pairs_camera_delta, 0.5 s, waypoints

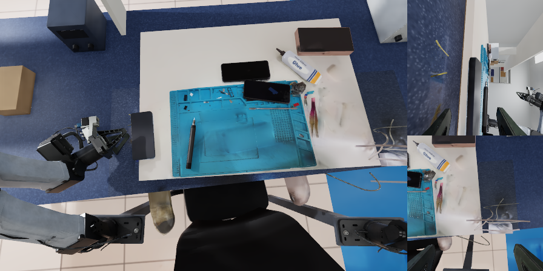R 554 -43 336, -1 -25 97, 100 -1 1, 92. L -266 -4 623, 78 -55 31, 19 -27 -94, 55. Camera 619, 0 -21 -98

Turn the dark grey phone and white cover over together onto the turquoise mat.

R: position x=+0 y=+0 z=+0 | L: position x=+32 y=+10 z=-4 rotation rx=-2.4 ry=+6.3 rz=+5.8 grip=-1
